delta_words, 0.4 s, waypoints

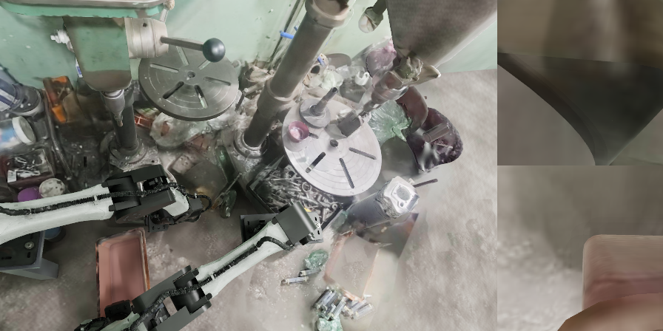R -86 1057 -21, -1 93 36, -30 -35 89, 4. L -63 1084 268, -45 88 13, 16 22 -96, 7. Camera 1100, 25 88 41, 96 -27 0

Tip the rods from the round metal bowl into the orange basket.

R left 21 up 13 near 11 tipnear 1 ccw 1 tipleft 3 close 4 L left 13 down 7 near 4 ccw 3 tipleft 1 close 7
